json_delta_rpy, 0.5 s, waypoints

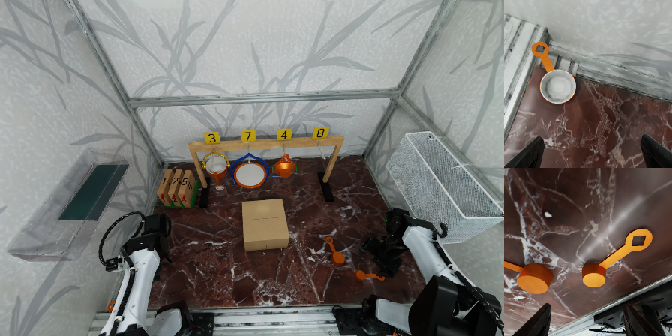R 156 -345 76, -11 19 -98, -78 -62 -4, 65. L 165 444 122, 0 60 -80, 95 25 19, 90. Camera -54 50 869, 65 1 -76, -2 -100 -3

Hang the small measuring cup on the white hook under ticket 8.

{"right": {"position": {"x": -6.1, "y": 2.0, "z": -1.4}, "rotation": {"roll": 0.6, "pitch": 2.2, "yaw": -0.6}, "grip": 0.72}, "left": {"position": {"x": -29.0, "y": 22.0, "z": -34.2}, "rotation": {"roll": -4.7, "pitch": 6.6, "yaw": 4.1}}}
